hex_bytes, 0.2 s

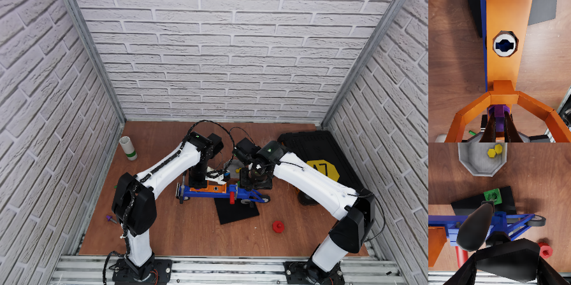R 156 711 372, 1 98 18, 100 0 -4, 62. L -51 745 385, -8 100 -2, 2 -2 -100, 8. Camera 891, 1 78 63, 100 -2 0

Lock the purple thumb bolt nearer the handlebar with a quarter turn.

7E68007FB7F77EF82DC717FD7FA7FE7F9801897FFF
